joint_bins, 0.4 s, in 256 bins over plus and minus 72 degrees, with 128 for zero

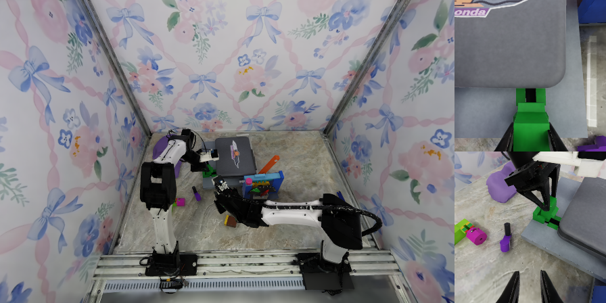R joints 69 103 64 3 29 18, 252 119 151, 70 48 -52, 57 -82 1, 23. L joints -6 119 95 -59 31 79, 414 180 101, 6 -52 -85, -100 -7 -3, 30. Camera -116 85 900, 62 -1 -78, -1 -100 0

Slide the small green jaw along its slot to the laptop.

128 128 128 128 128 128 63 127 129 123 135 128 127 48
